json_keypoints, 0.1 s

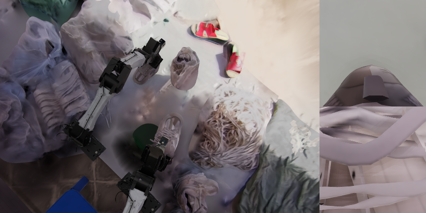R 206 -111 340, 53 15 -84, 27 -96 -1, 68. L 560 269 62, 38 2 -93, 6 -100 1, 66. Camera 178 -137 1647, 13 12 -98, 70 -72 0
{"right": {"points": [142.3, -128.9, 440.3, 194.0, -68.2, 340.4, 217.4, -152.9, 339.7]}, "left": {"points": [514.6, 267.5, 173.5, 562.7, 226.3, 62.8, 557.5, 312.3, 62.1]}}

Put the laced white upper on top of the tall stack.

{"right": {"points": [140.9, -129.0, 438.5, 196.3, -88.7, 337.2, 209.3, -134.1, 337.2]}, "left": {"points": [513.0, 265.4, 165.3, 560.3, 245.0, 54.5, 557.3, 290.9, 54.3]}}
